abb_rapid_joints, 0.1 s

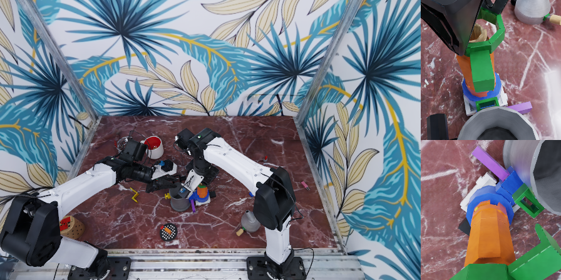R joints 45 110 102 -80 1 -99, 267 -46 161, 2 2 -100, 59 81 3, 47. L joints -22 85 55 -31 49 54, 257 60 159, 0 -82 -57, -100 0 0, 24. Camera -109 -65 883, 62 -1 -78, 0 -100 1
T_ROB_R: MoveAbsJ [44.7,109.9,102.4,-80.2,1.0,-98.9], vmax, fine, tool0;
T_ROB_R: g_MoveTo 47.1;
T_ROB_L: MoveAbsJ [-22.0,84.9,55.0,-30.6,49.0,54.0], vmax, fine, tool0;
T_ROB_L: g_MoveTo 23.8;

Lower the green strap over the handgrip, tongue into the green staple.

T_ROB_R: MoveAbsJ [44.5,110.5,101.4,-79.4,0.1,-99.5], vmax, fine, tool0;
T_ROB_R: g_MoveTo 34.3;
T_ROB_L: g_MoveTo 23.5;
